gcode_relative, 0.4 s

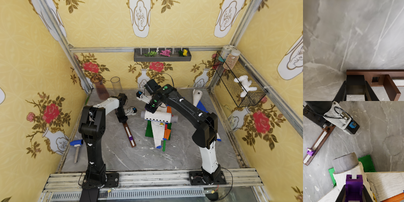R 360 24 212, 26 34 -90, 86 -51 5, 22. L 385 220 27, 0 -3 -100, -91 -42 1, 25. Camera -109 17 849, 64 -1 -77, -2 -100 0

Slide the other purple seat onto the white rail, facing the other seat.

T1 G91 G1 X-34.1 Y29.3 Z-6.1 A1.8 B4.4 C-3.4 S8.2
T2 G91 G1 X0.0 Y0.0 Z0.0 A0.0 B0.0 C0.0 S11.6
